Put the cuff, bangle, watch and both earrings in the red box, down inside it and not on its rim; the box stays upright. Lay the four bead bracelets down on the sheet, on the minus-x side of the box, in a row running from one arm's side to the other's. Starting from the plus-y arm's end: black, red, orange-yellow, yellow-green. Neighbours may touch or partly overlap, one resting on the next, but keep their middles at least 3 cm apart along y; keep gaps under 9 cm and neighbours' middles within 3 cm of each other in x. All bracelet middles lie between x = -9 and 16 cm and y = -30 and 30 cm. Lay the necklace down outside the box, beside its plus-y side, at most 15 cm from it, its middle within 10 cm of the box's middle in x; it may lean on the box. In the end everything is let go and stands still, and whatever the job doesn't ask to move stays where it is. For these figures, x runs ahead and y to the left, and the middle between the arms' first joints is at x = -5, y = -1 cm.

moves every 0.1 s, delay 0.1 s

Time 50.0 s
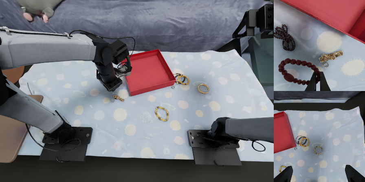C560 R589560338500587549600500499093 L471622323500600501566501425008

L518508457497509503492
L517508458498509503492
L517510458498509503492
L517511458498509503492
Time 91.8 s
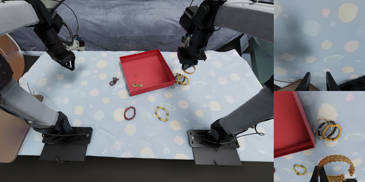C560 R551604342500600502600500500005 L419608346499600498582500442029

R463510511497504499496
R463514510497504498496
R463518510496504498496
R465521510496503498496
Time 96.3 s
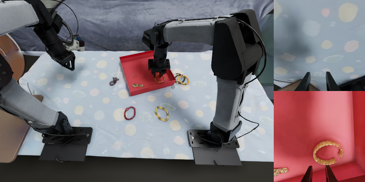C560 R527626347506600493600494496025 L419608346499600498582500442029

R546463512507500504500
R546477504504498502500
R546487500502497501495
R546489501502497501495
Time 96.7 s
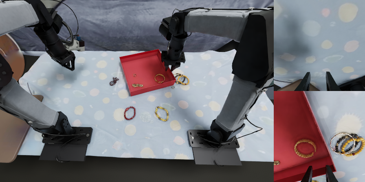C560 R541618350503600497600497492024 L419608346499600498582500442029

R546488502503497501500
R540494504504497502500
R533499505505497502500
R527501503504497501500
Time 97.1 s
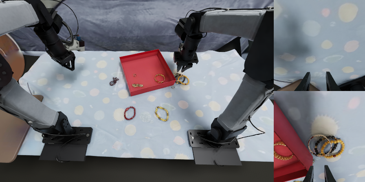C560 R555620350502600495600497490020 L419608346499600498582500442029

R521499502503497501500
R514498503504498501500
R508499503504498501500
R505499502504498501500
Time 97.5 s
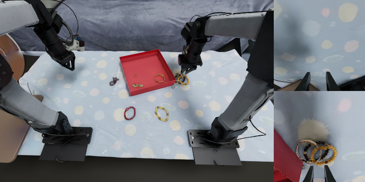C560 R561624350502600495600498491020 L419608346499600498582500442029

R504499502504499501500
R504498502503499501500
R504498502
R504499503
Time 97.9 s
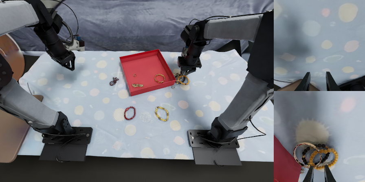C560 R561626350502600496600498492020 L419608346499600498582500442029

R504500502
R505498501
R504496501
R504495502
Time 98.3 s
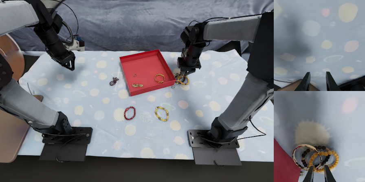C560 R561628350502600497600498493020 L419608346499600498582500442029

R504495502
R504495502
R503495502
R502495502
R501495502
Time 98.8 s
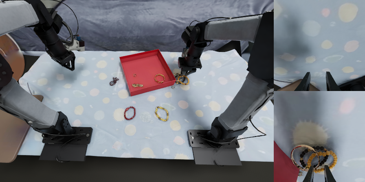C560 R562628350502600497600498493020 L419608346499600498582500442029

R500495501
R499496501
R499497501
hold
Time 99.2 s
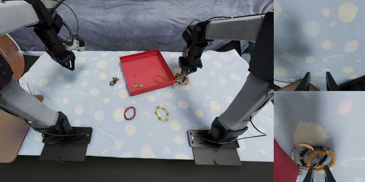C560 R562627350501600498600499493020 L419608346499600498582500442029

hold
hold
R500504499500503500500
R500507498500504500500
R501509496500505500500
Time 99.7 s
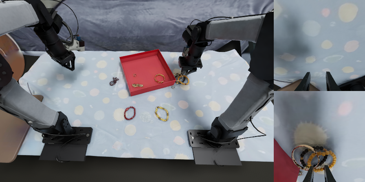C560 R562627351501600499600499493020 L419608346499600498582500442029

R501507496500505500500
R500506497499504500500
R500506499500503500500
R500507500
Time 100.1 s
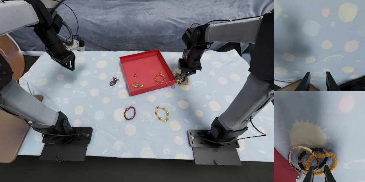C560 R562629350501600499600499491020 L419608346499600498582500442029

R500507498
R500507498
R500506499
R500505498
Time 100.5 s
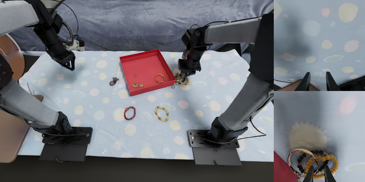C560 R562631350501600500600499490020 L419608346499600498582500442029

R500504498
R500504498
R500504498
R500504498
R500504499
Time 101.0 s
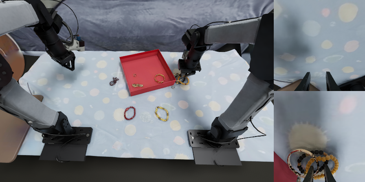C560 R562631350501600500599499490020 L419608346499600498582500442030

R500504499
R500504499
R500503499
R500503499
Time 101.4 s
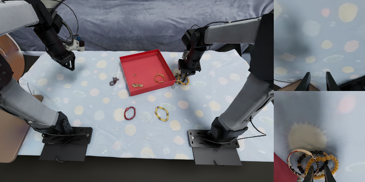C560 R562631350501600500599499488020 L419608346499600498582500442030

R500503499
R500503499
R500503499
hold
hold
